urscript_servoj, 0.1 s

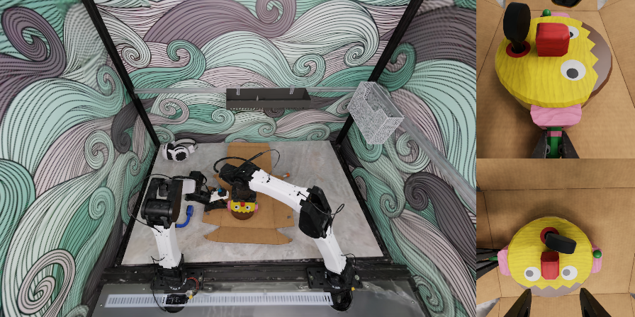R joints 53 126 115 -73 10 56, 293 40 111, 20 -2 -98, -6 -100 1, 44. L joints -6 113 58 -33 54 85, 305 132 26, -7 -81 -59, -100 6 2, 11. Camera -128 62 890, 65 0 -76, -1 -100 -1
servoj([0.9271, 2.1986, 2.0078, -1.2766, 0.1705, 0.9793]) # right
rq_move(128) # right
servoj([-0.0987, 1.9728, 1.0174, -0.5733, 0.9392, 1.4910]) # left
rq_move(222) # left

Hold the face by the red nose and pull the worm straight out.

servoj([0.9326, 2.2215, 1.9707, -1.2227, 0.1709, 0.9850]) # right
rq_move(129) # right
rq_move(255) # left
